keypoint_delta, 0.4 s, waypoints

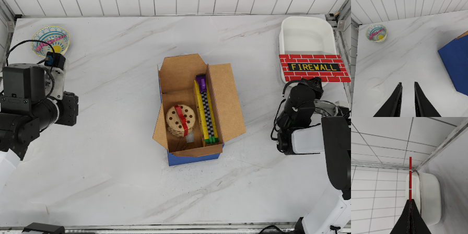R 403 753 443, 62 17 77, 0 98 -22, 4. L -253 646 330, 11 77 63, 99 -1 -17, 25. Camera 846, 0 91 40, 100 0 0

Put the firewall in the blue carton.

R476355484477523511482512508 L500500500504500499496500501
